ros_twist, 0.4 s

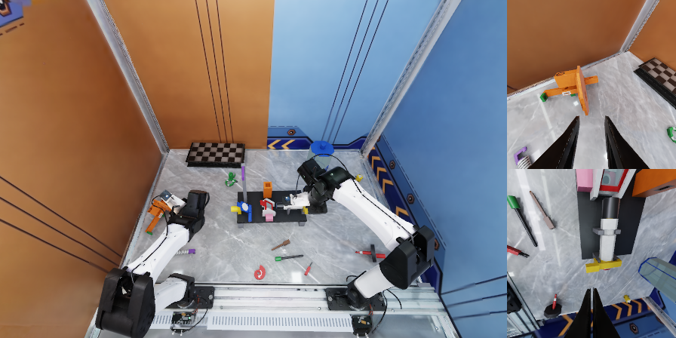R 281 -155 183, 23 1 -97, 97 4 23, 3. L 294 370 145, 58 63 -52, 79 -59 16, 35. Camera -131 52 897, 64 1 -77, 1 -100 -1

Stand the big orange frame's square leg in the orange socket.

right_twist: {linear: {x: 0.000, y: 0.000, z: 0.000}, angular: {x: 0.00, y: 0.00, z: 0.00}}
right_gripper: {position: 0.003}
left_twist: {linear: {x: 0.006, y: 0.008, z: -0.010}, angular: {x: 0.03, y: -0.01, z: 0.16}}
left_gripper: {position: 0.034}
